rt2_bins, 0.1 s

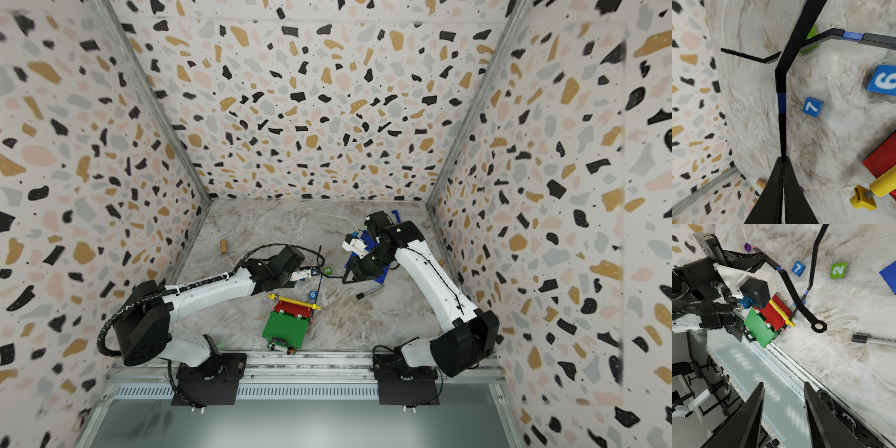R 191 -118 229, -10 56 -82, 40 -73 -55, 40. L 289 82 116, 62 -9 -78, -79 -7 -61, 4. Camera -133 -52 872, 64 -3 -76, 0 -100 4

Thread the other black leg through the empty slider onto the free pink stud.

0 128 129 126 127 126 130 148 130 130 126 123 135 139 255
